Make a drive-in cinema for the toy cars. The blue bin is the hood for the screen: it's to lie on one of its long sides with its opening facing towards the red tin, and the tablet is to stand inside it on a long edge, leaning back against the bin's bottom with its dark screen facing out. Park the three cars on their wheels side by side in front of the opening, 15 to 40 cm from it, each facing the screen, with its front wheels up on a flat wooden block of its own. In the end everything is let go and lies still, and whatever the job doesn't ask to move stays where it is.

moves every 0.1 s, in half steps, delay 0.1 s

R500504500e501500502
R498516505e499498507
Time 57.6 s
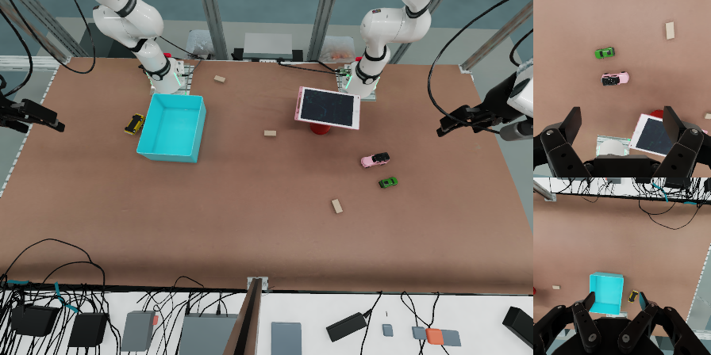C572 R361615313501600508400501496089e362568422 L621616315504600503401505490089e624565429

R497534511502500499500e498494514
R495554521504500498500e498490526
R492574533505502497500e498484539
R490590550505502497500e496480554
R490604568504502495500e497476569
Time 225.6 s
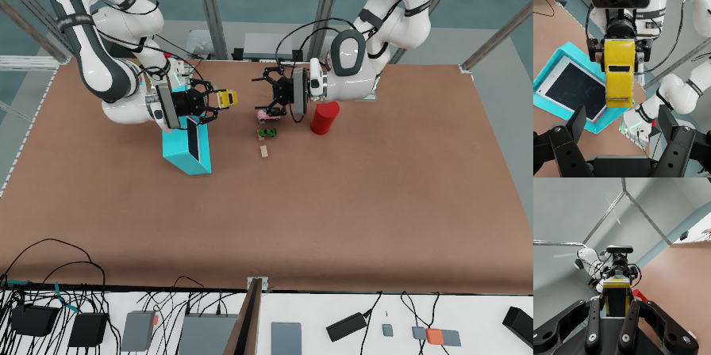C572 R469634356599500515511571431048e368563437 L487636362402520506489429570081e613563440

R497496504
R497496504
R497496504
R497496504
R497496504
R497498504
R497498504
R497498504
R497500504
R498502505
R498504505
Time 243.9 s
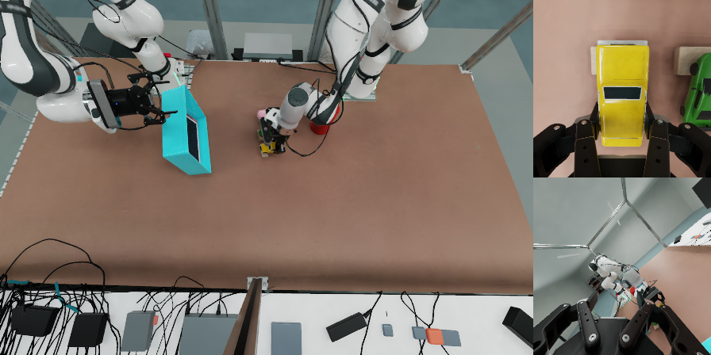C572 R432626351599500515510571430081e361562441 L510728359482598497480500598047e584583417

L496498497498500501518
L498498496498500501514
hold
hold
hold
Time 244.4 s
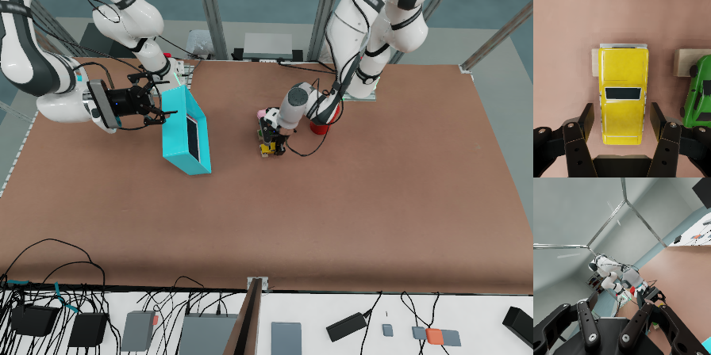C572 R432626351599500515510571430081e361562441 L510728359482598496480500598065e584583417

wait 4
L501482502
L501460502
L508424503
L517390507
L548370516
L579362527
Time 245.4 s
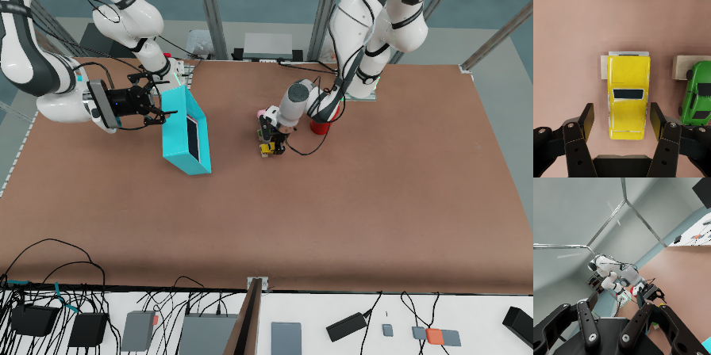C572 R432626351599500515510571430081e361562441 L509720357481598495480501598065e587579420

L610372535
L628384544
L626406543
L616424542504504498500
L581450535504506498500
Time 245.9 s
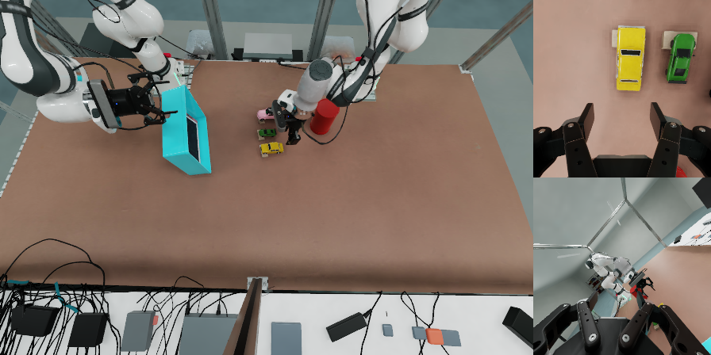C572 R432626351599500515510571430081e361562441 L523700359481598494478501598065e602568431

L551472530504506498500
L530486523502506499500
L518494518502506499500
L514494513502506499500
L513492511502506499500
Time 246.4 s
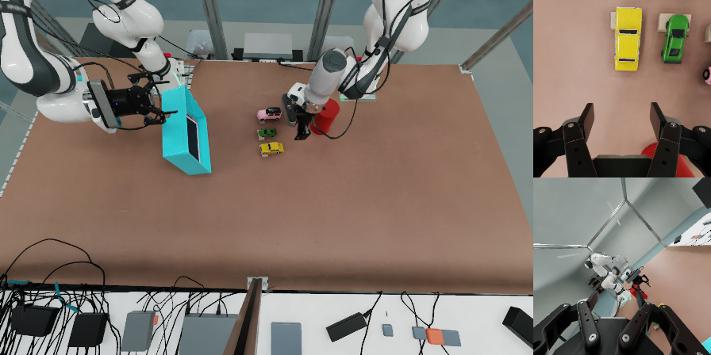C572 R432626351599500515510571430081e361562441 L530696361482598495478501598065e609565436

L510490511
L509490509
L506492508
L503494505
L502498504
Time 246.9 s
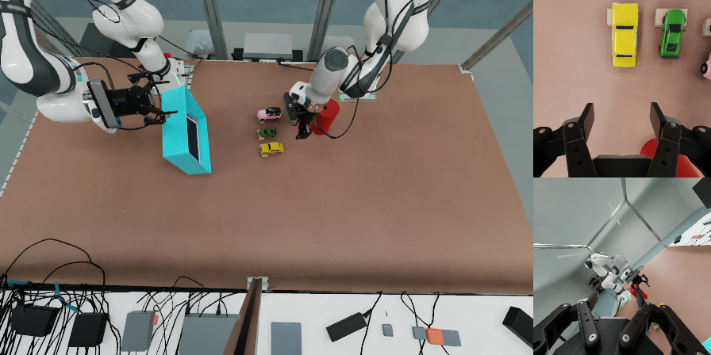C572 R432626351599500515510571430081e361562441 L532695363482598496480501598065e610564437

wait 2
L497502499
L496502500
L496502500
L496502497
L496502497
L496502497
L496502497
L496502497
L496502497
L496502497
L496502497
L496502497
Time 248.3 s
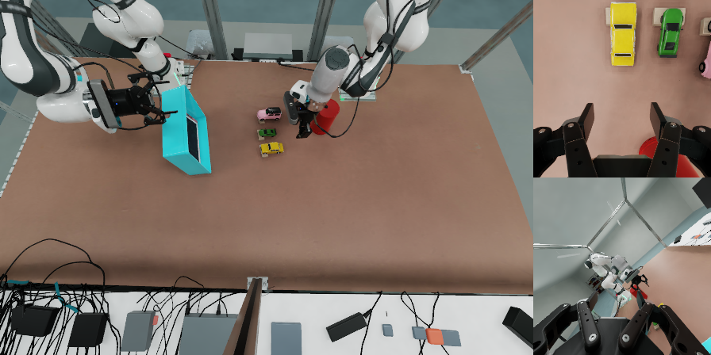C572 R432626351599500515510571430081e361562441 L532695363482598496480500598065e610564438

L496502497
L496502497
L496502497
L496502497
L496502497
L496502497
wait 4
